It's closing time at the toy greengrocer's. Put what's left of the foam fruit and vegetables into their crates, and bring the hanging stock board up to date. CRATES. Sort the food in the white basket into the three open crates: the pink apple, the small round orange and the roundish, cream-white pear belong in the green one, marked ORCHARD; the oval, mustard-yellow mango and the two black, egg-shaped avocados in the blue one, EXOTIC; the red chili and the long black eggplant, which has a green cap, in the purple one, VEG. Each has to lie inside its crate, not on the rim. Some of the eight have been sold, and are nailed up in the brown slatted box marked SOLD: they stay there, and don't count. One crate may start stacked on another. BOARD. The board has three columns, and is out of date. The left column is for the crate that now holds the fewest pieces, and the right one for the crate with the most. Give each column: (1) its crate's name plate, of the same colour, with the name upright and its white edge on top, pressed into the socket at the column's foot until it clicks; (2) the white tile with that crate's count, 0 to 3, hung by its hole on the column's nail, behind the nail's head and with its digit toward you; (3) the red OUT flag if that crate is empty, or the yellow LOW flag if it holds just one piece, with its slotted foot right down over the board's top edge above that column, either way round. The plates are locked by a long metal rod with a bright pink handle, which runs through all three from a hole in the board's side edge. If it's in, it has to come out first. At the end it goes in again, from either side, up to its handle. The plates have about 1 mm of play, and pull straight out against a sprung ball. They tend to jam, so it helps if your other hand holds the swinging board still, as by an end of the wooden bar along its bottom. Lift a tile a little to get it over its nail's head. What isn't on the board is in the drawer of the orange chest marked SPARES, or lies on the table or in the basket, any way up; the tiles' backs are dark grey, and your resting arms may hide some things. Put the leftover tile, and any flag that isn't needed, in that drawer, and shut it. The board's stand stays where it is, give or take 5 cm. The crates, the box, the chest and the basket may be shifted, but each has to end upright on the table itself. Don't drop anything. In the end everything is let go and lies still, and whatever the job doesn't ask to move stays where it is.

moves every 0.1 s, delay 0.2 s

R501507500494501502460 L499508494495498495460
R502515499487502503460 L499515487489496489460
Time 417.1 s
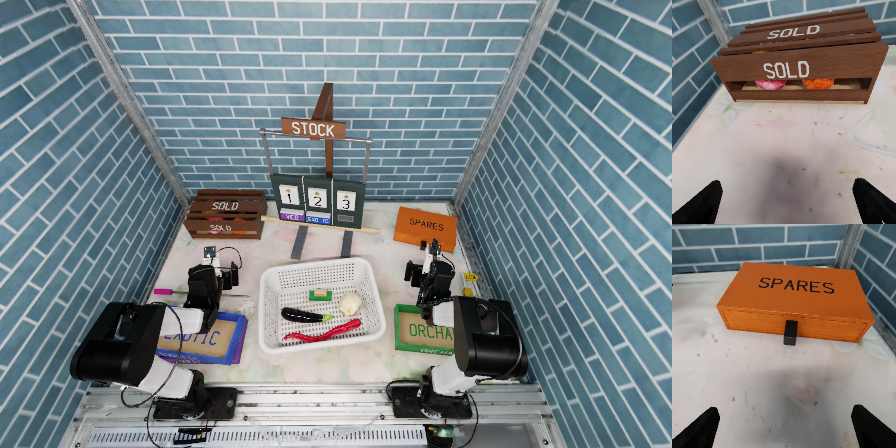C550 R574699381515544588599499484093 L402696376477537590597517518093

R504512506484503505466 L498511483488493483460
R505504514483504505486 L497501482489490480479
R505502516482505506493 L496494484489488478488
R506504513479506506500 L496492484489487477500
R506508509477507506500 L496494481487486477500
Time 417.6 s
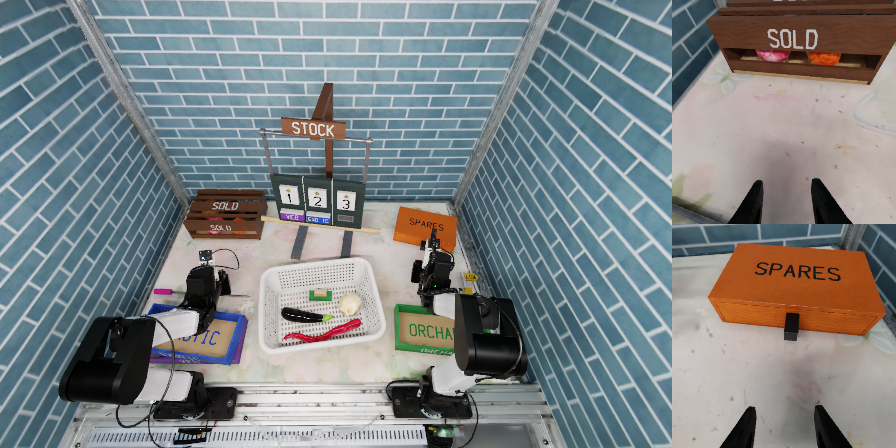C550 R574700385514555582599500483041 L401699370477550583597506523035

R507509506476507506500 L497496477485485477500
R507509505475508506500 L498496476484484477500
R507508505475508506500 L498494475484483478500
R509506513478508505500 L499493473484483479500
R511505520481508504500 L499493471484482480500
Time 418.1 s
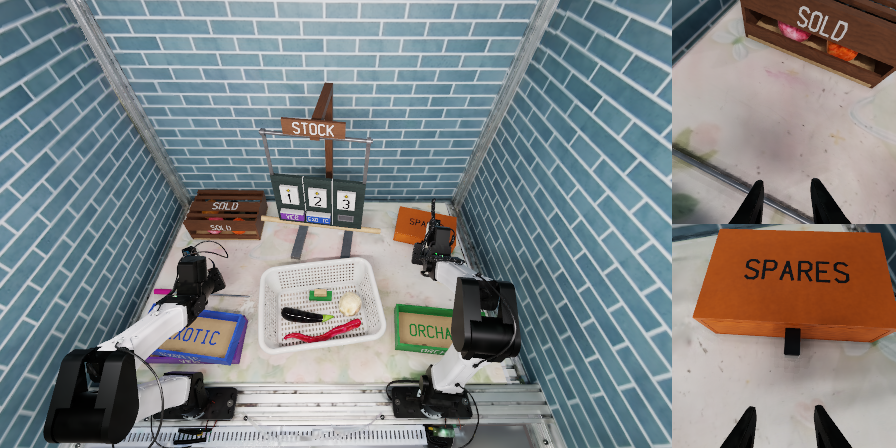C550 R576698394513573567598502478041 L400695364479566572591485539034

R511515517486506502500 L499492471484481481500
R511524510490505501500 L499491471484481481500
R508523498492504500500 L499490471484480482500
R507514497495503500500 L499490470483480483500
R506502499498503499500 L500491469482479484500
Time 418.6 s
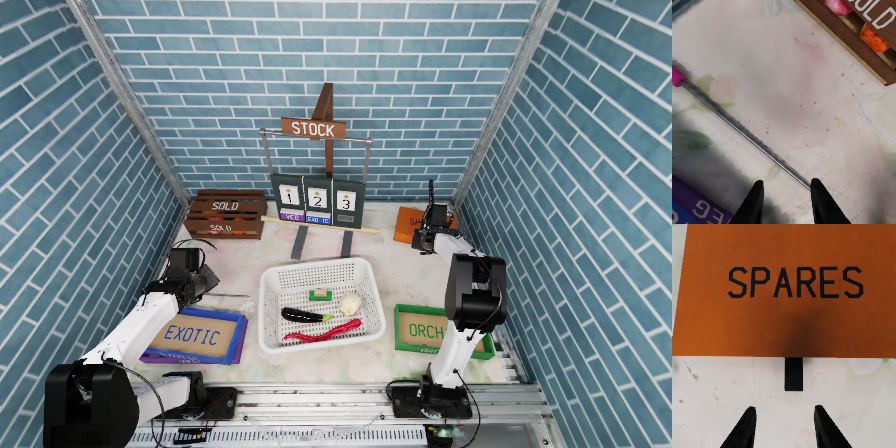C550 R577702403513583554596502473041 L400691356483581556576475560034

R506497501 L500493468481479484500
R506497501 L500494467481479485500
R506497501 L500493467480478485500
R505497501 L501493467480478486500
R504499500 L502493468480478487500
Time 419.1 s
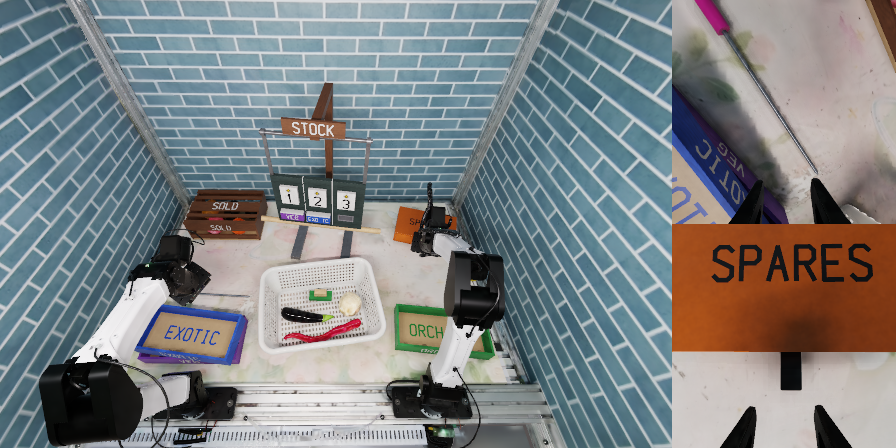C550 R578705402514585551596501472041 L399687349487592537554475581034

R502501499 L502494468480478488500
R501502499 L502494469480478489500
L501499471481479490500
L500503472481480491500
L501508477485486494500
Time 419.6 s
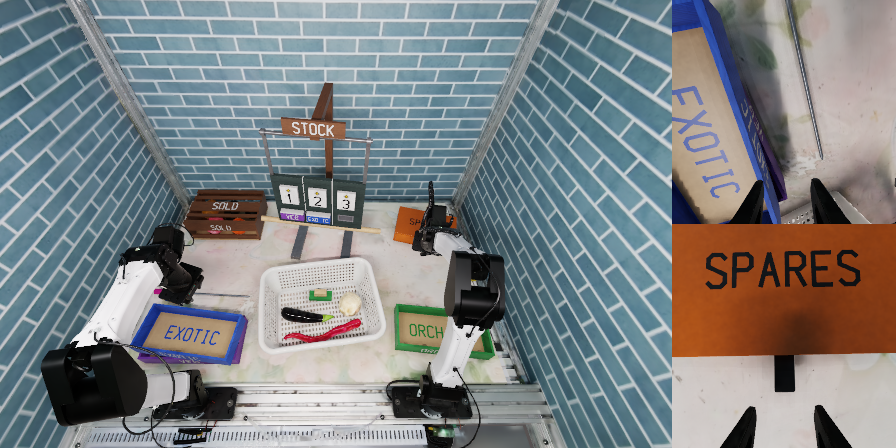C550 R579704403515585551596500471041 L399684342494598517529486595034

L502507483489491496500
L502506487493495497500
L502508489494496498500
L502511488494497498500
L502513488494498498500
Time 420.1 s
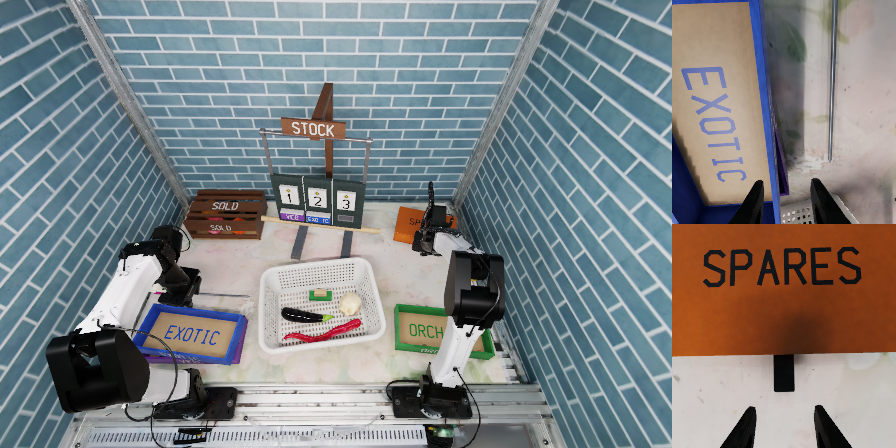C550 R579704402515585551596500471041 L398686339497600507516494599034

L502511489495498498500
L501507490495498498500
L501505490495498499500
L501503490495498499500
L501503489494498499500
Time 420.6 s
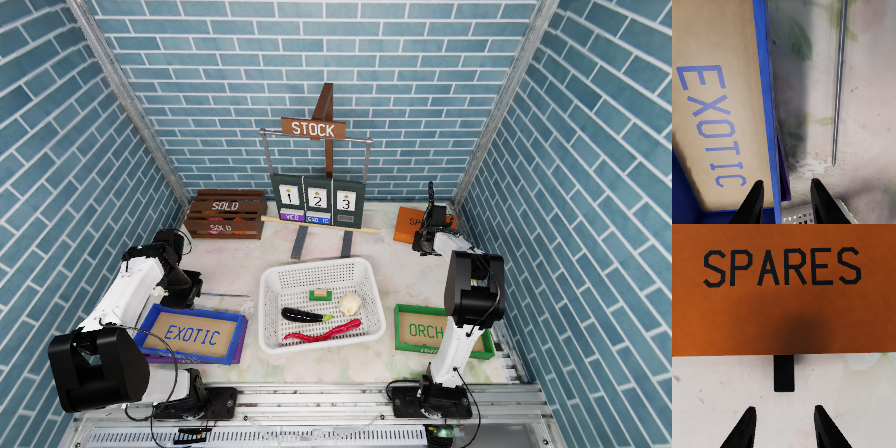C550 R579704402515585551596500471041 L399689338498600506515494599034

L501503489494498499500
L501503490495499499500
L501502491496499499500
L501501493497499499500
L501501495
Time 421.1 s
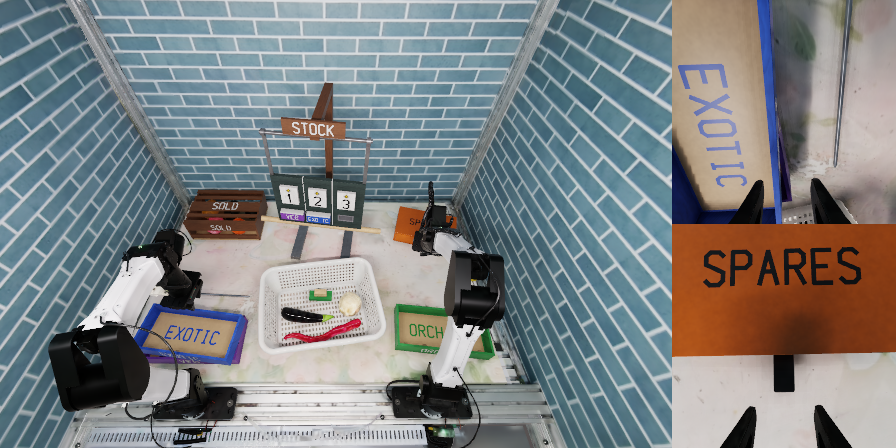C550 R579704402515585551596500471041 L399689338498600504514496599034

L501500498
hold
hold
hold
hold
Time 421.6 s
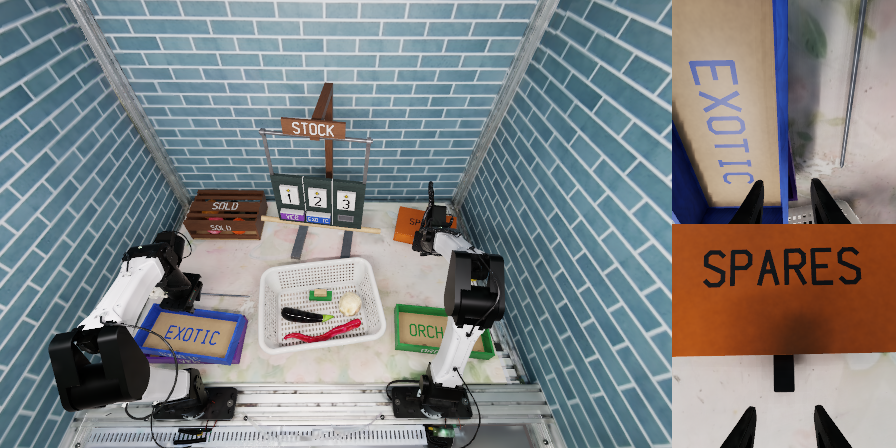C550 R579704402515585551596500471041 L399690336499600502514499599034

R501506505 L502509499
R502512508 L503516498
R503515510 L504520498501501500500
R502511508 L503513503503502501500
R501507509 L502509507504502501500
R501504510503499500500 L501507509504501501500
R501504510503499500500 L501508507504501501500
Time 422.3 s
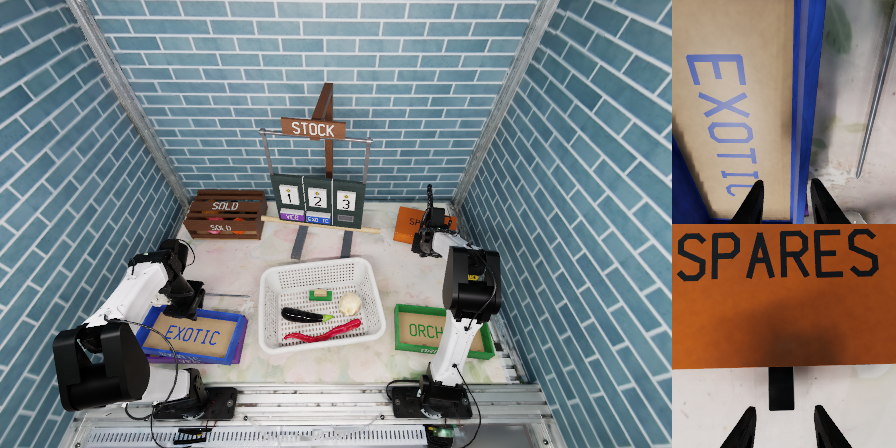C550 R580710404515586549595500470041 L400696333500600498513502599034

R501503507 L501506507503501501500
R500503506 L501507506503502501500
R500503507 L501507507503502501500
R500505508 L502509505
R500506507 L502509505
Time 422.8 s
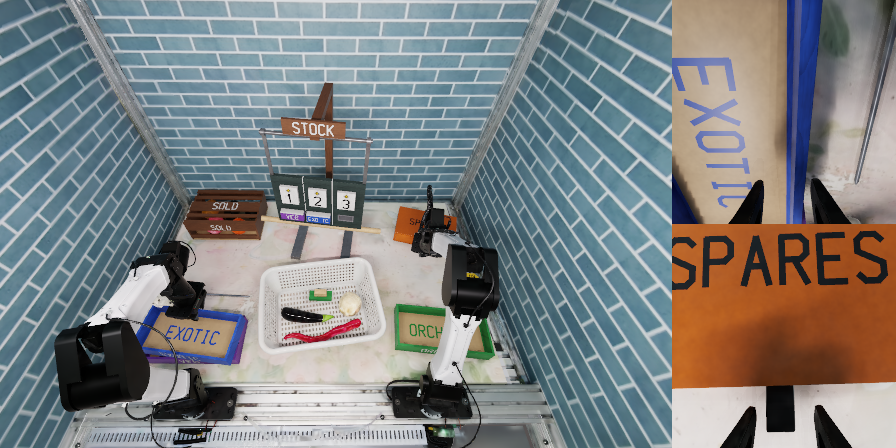C550 R581712406516585550595500470041 L400698334499600500513500599034

R500504505 L501506506
R499500504 L501503506
R499498504 L501501506
R499498503 L502501505
R499498503 L502501504
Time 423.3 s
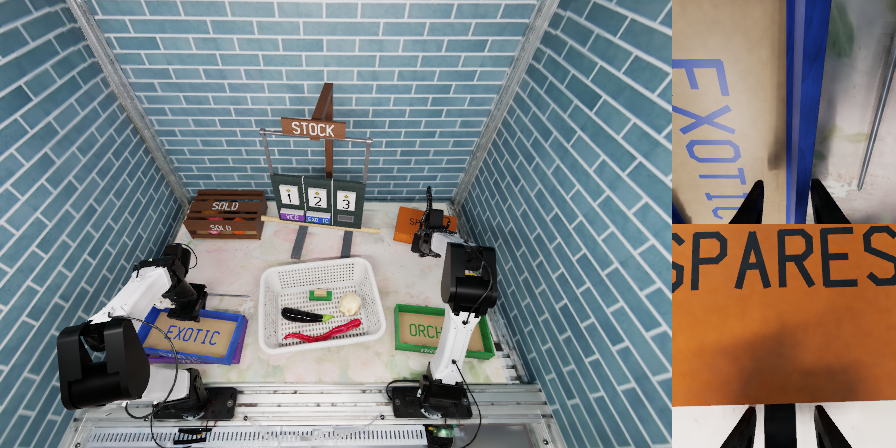C550 R581714407516585550595500470041 L400701334499600501513499599034

R498499502 L502501504
R499499501 L501501503
hold
hold
hold
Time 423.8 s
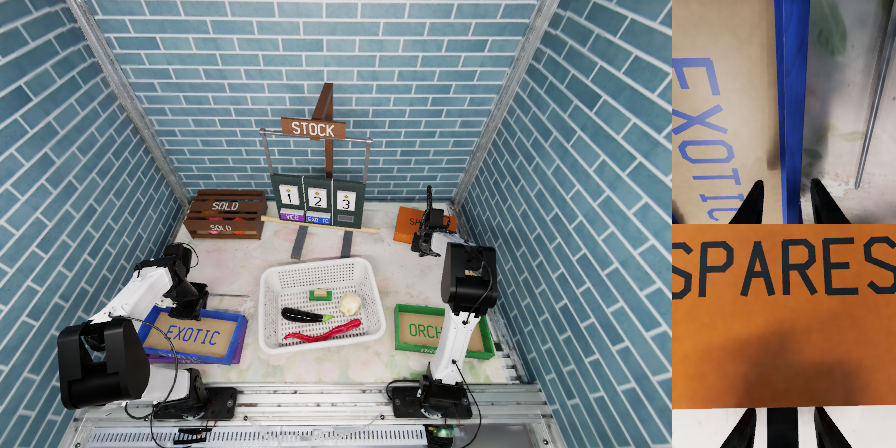C550 R581713408515585551596501470041 L400701335499600502514498599034

hold
hold
R500501499500500500460 L500500499499500500466
R500501499500500500460 L500500499499500500466
R500501499500501500482 L500499500500500500487
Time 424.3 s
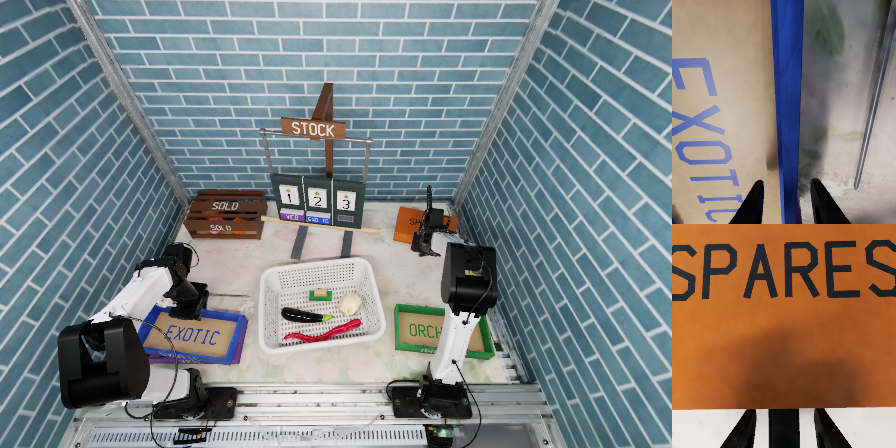C550 R581713408515585551596501471029 L400701335499600502514498599024

R500501499500501500484 L499499499500500500495
R500501499500501500483 L500499500500500500495
R500501499500500500483 L500499500500500500495
R496501491 L499494500
R493501483 L500489499
R489501469 L500480499
R487501458 L500471499
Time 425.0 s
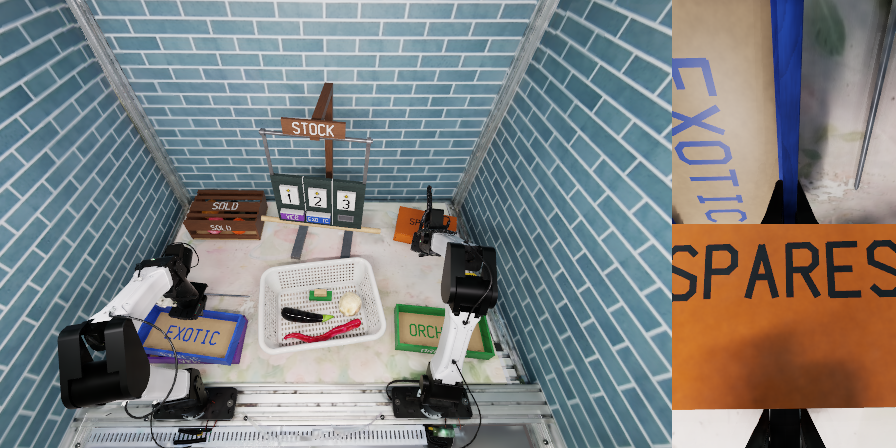C550 R581713408515584552596501471018 L400701335499600502514498599006

R490501467 L499472501
R491500467 L499468501
R490500465 L500466499
R491500469 L500470498
R490500467 L499473512498499500495
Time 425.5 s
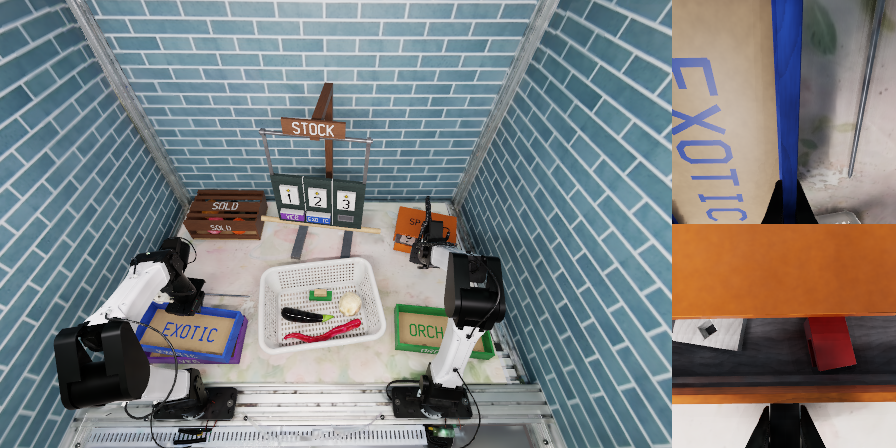C550 R577713396515584553596501471018 L400695336499600501514499599006

R490500468 L499477525494498499495
R491500468 L499481528494498499495
R492499473 L499489533495498500495
R494499480 L499493530495498500495
R494499481 L499495535495497500495
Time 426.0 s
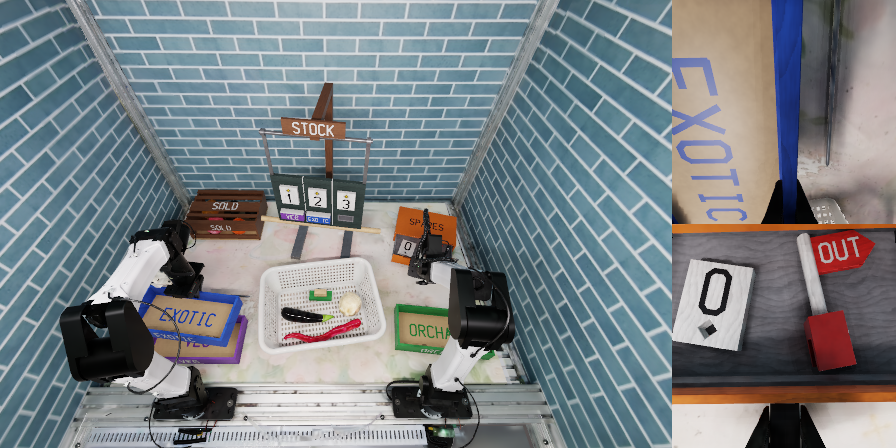C550 R574713384515584552596501472018 L399688344500600497514503599006

R495499485 L498498539497497500495
R496499490 L498498539498497501495
R498499495 L498498538498496501495
R498498496 L499498538499496501495
R498498495 L499499538500496501495
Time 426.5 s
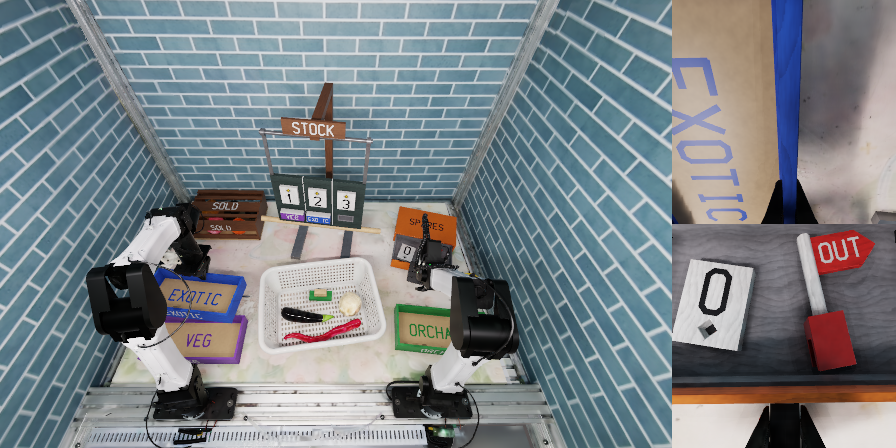C550 R573713379515584552596501472018 L399691361500600492513507599006

R498499495 L499499537501496501495
R498499496 L499500537502496501495
R498499497 L500500538503496501495
R499499498 L500501538504496501495
L500498526503497501495
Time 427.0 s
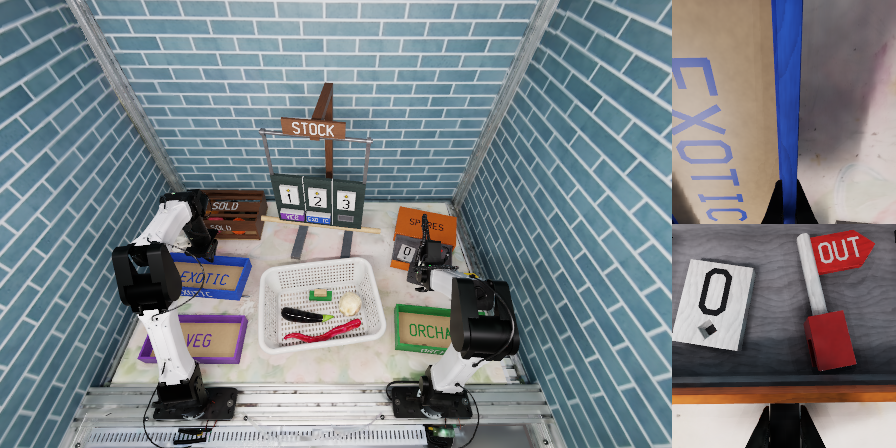C550 R573713378515584552596501471018 L398695379500600495510505599006

L500501522503497501495
L500502521503497500495
L499503524504497500495
L500503523503498500495
L501500518503498500495
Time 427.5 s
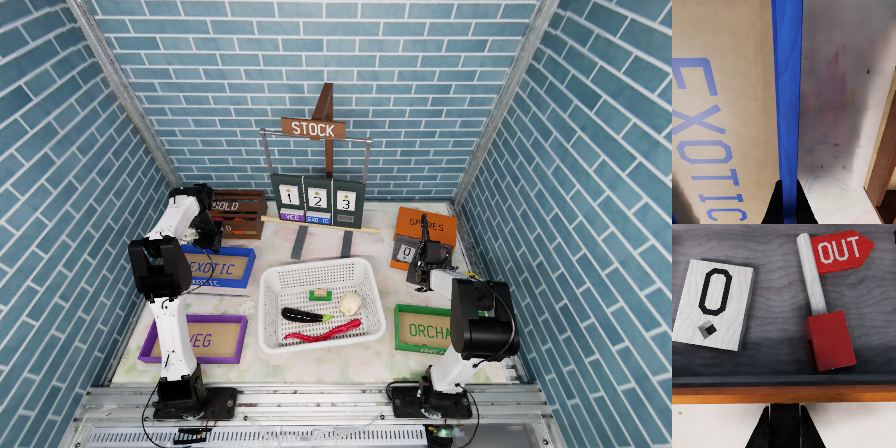C550 R572713378515584552596501471018 L398700391499600498508502600006

L501498514503498500495
L501498508
L500498507
L500499508503498500495
L500499508503499500495
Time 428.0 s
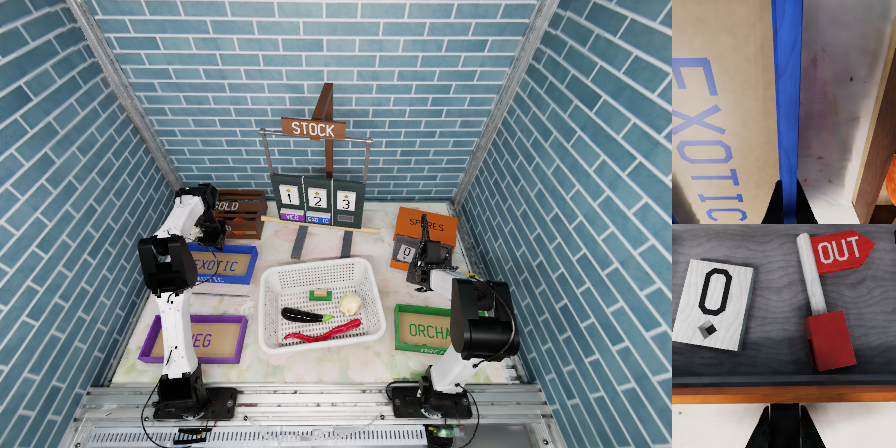C550 R572713378515584552596501471018 L398704396499600499508501600006

L500499508503499500495
L500499507
L500498506
L501496505
L501493504
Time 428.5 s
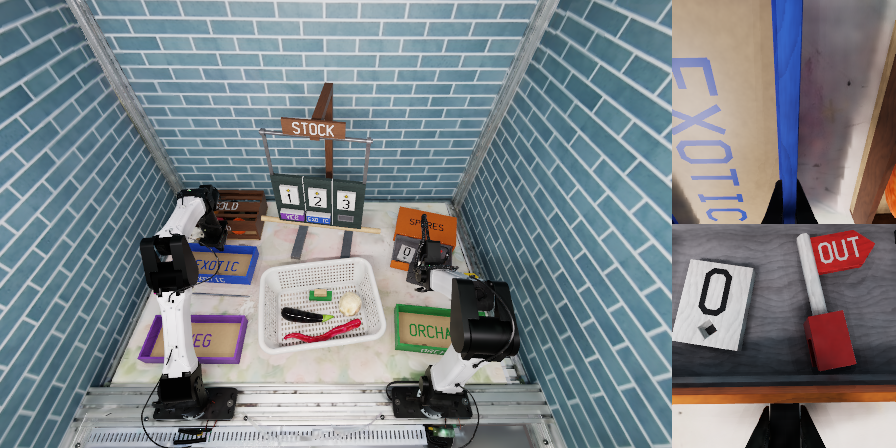C550 R572713378515584552596501471018 L398707397499600499507501600006

L501492504
L500492504
L500492504
L500492504
L500493503
L501495500
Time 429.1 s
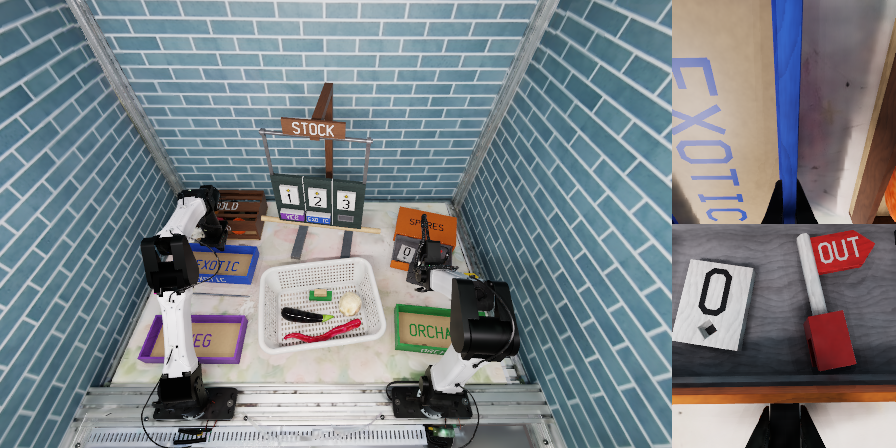C550 R572713378515584552596501471018 L398707398499600500507500600006

L501497498
L501498498
L501498499
L500498499
L500498500
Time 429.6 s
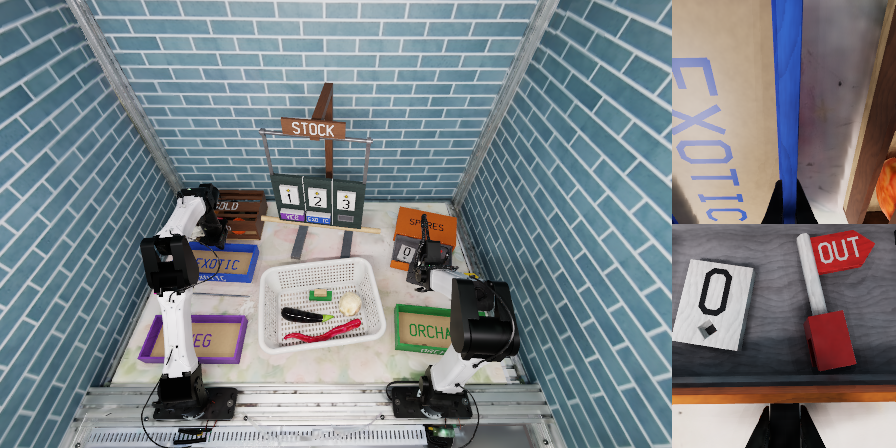C550 R572713378515584552596501471018 L398706398499600501506499600006

hold
hold
L500498501
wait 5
R500500500500500500540
R500500500500500500540
R500500500500500500540
R499501500499498500535
R499501500499498500530
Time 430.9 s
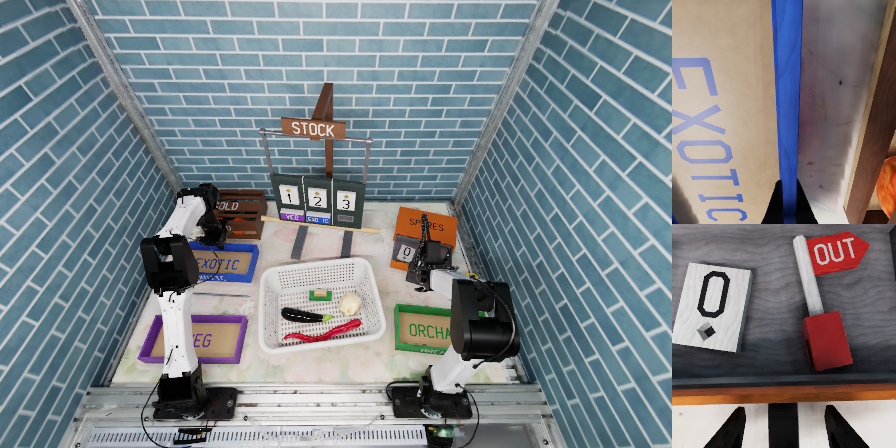C550 R573713378516584552595501469058 L398706398499600501506499600006

R499501500499498500513
hold
hold
R499500502
R498489499 L500507500
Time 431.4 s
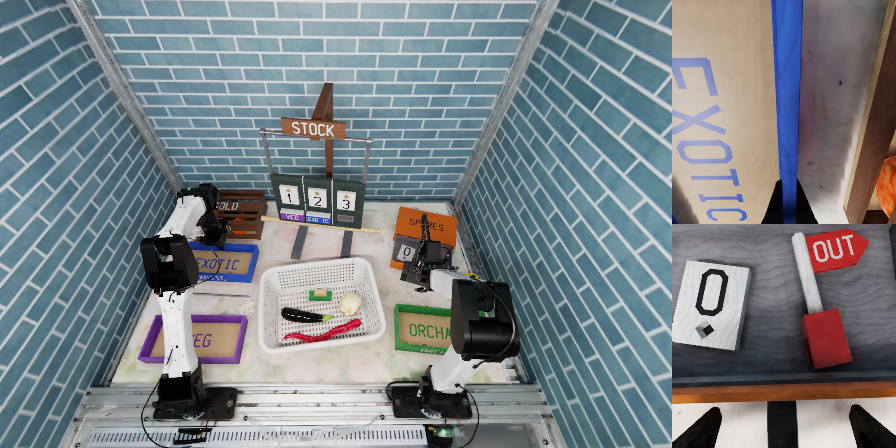C550 R573713378516585551595501469090 L398706398499600501506499600006

R498479496 L500514500
R497468494 L500520500
R497460495 L500525499
R487465487498503503500 L500519500
R478472478493505506500 L500513501
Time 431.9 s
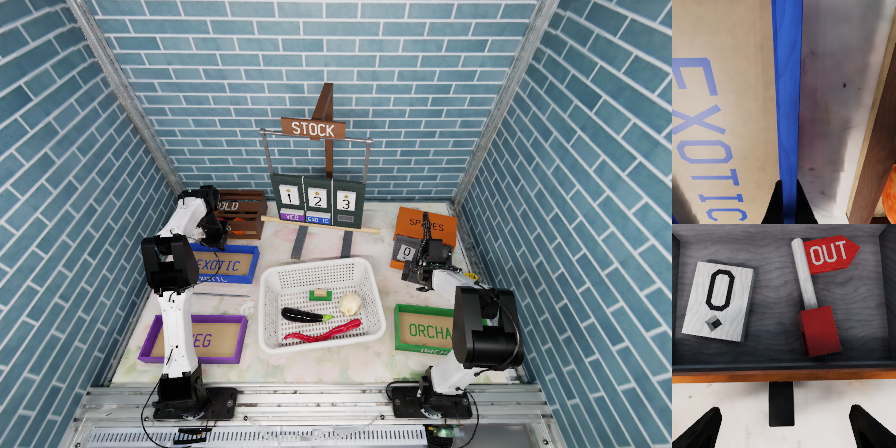C550 R572707376515585551595501470090 L398709398499600501506499600006

R471478470489508508500 L500508501
R481487475490509506500 L500507500
R481486478491510506500 L500507498
R477485480492509505500 L500507497
R470478481493509506500 L500506498
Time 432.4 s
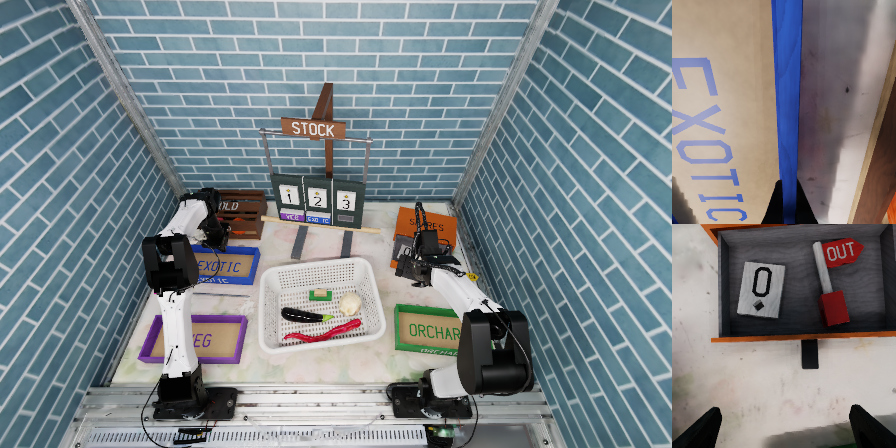C550 R563696370510588546595506468090 L398711399499600502506498600006

R466475481494508505500 L500503499
R468476479493509504500
R469480478492509502500
R469485477491508500500
R469489476490507497500
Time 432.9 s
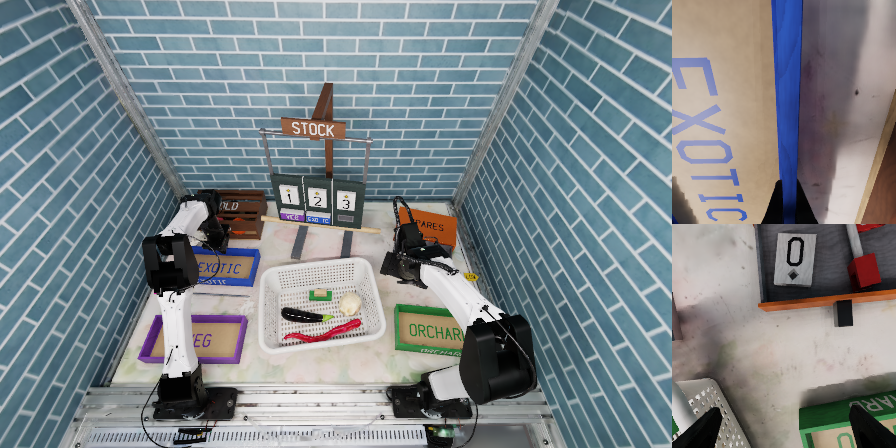C550 R549688365505592540593510465090 L398712398499600501506499600006

R470493477489506495500
R470499477488505492500
R471502477489505490500
R470503477489504488500
R470505479491504488500
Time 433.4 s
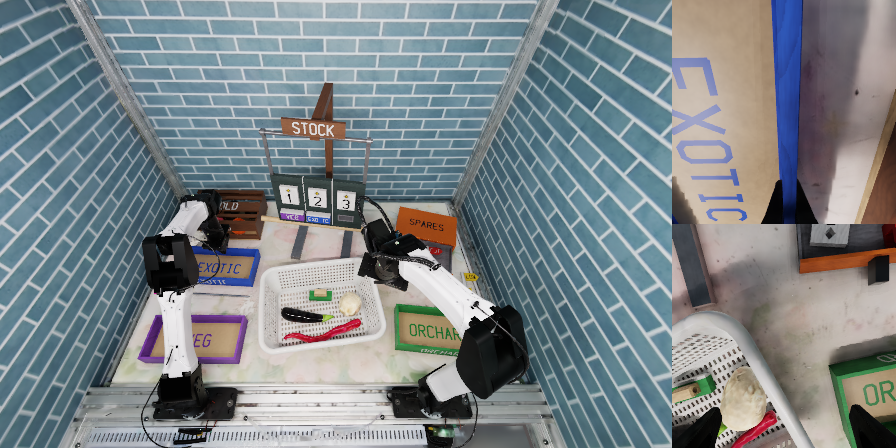C550 R532683358506595531593506465090 L398712398499600501506499600006

R471507481493504488500
R472508482495504487500
R482507487497504489500
R485512488497504489500
R489516488498503489500
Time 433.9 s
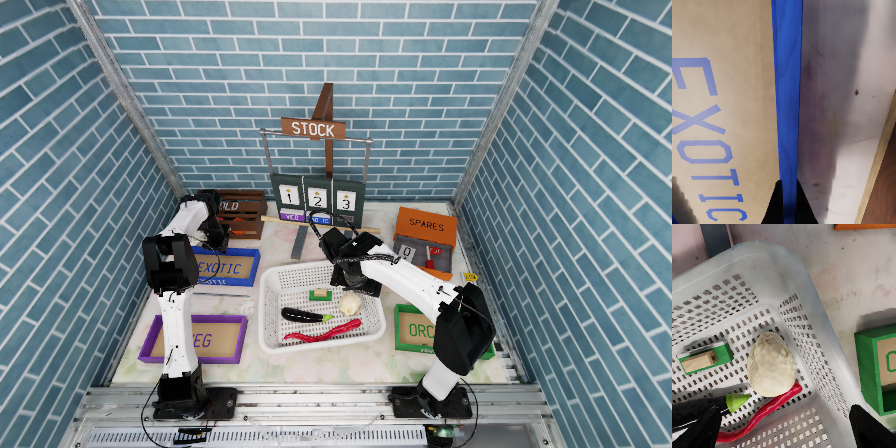C550 R514684351513596524595495468090 L398712398499600501506499600006

R488518489498502488500
R488518490498501489500
R492514493499501490500
R499509496499502492500
R506509499500502493500
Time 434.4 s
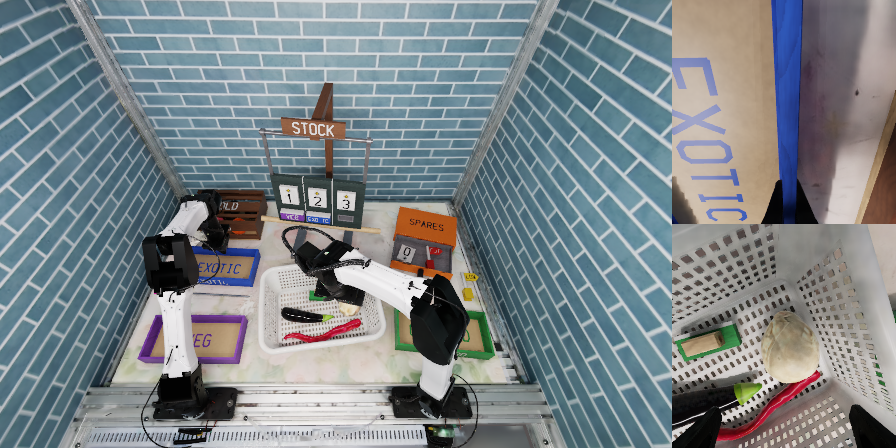C550 R505690346519596521594487470090 L398712398499600501507499600006

R510510501500503493500
R511512502500503493500
R512515502500503493500
R513518502500502493500
R513519502499502493500
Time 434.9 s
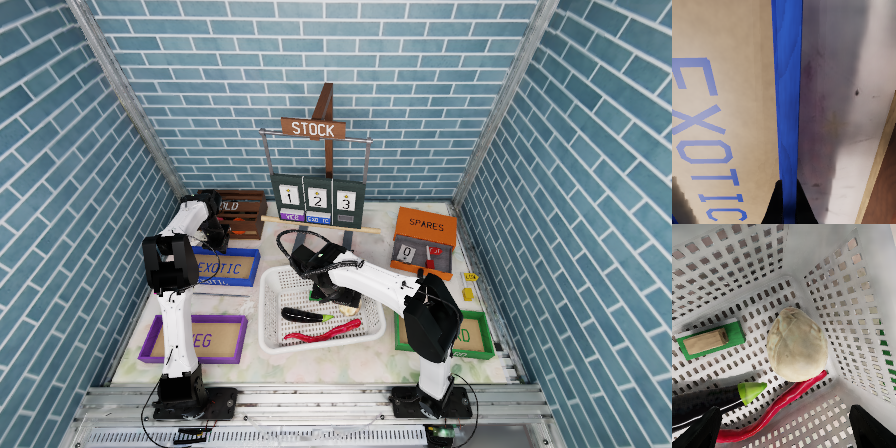C550 R504691346520596521594487469090 L398712398499600501507499600006

R512516503500502493500
R511512503500502494500
R512511502499502494500
R512510501499502493500
R512509500499502493500
